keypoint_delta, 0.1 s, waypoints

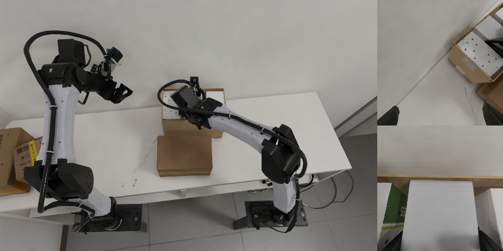R 33 760 498, 1 70 71, 100 -3 2, 73. L -225 611 473, 43 75 50, 77 -1 -64, 91. Camera 920, 1 89 46, 100 -2 0

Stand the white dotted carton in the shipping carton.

R497473498504504496495502499 L500500500504500497497499503
